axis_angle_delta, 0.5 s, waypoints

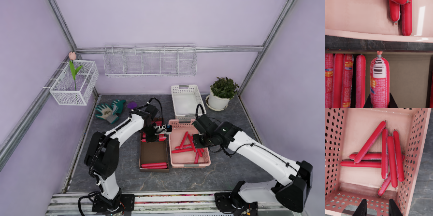R 237 -124 167, 35 12 -93, 15 -99 -7, 28. L 300 90 88, 0 -35 -94, -100 -7 2, 16. Camera -113 67 870, 64 -1 -77, -2 -100 0

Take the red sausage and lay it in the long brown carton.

right position: 0.4 -2.2 -0.6; rotation: -0.89 0.10 0.45 19.7; gripper: 2.8
left position: -0.8 0.6 0.0; rotation: 0.36 -0.38 -0.85 0.9; gripper: 1.0
